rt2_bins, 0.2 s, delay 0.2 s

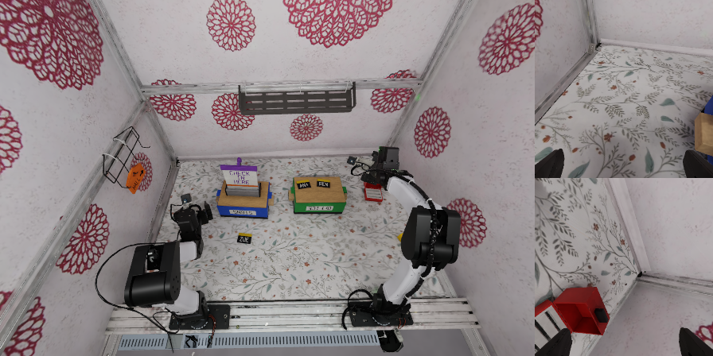R 517 -380 178, 77 -16 -62, 54 -35 77, 81. L 387 375 100, 91 25 -34, 27 -96 -1, 92. Camera -115 52 888, 64 1 -77, -2 -100 -3

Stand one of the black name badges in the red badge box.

0 128 153 128 157 137 98 34 128 128 128 128 128 128 0
